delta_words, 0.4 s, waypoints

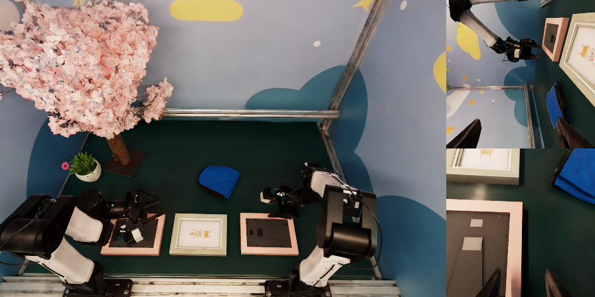R 176 808 386, -65 76 4, 1 -4 100, 48. L -204 712 351, 99 0 10, 0 100 -1, 83. Camera 868, 0 77 64, 100 0 0

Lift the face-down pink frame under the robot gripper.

R left 2 down 12 near 12 tipnear 3 tipleft 1 open 1 L down 1 near 1 tipaway 0 open 1
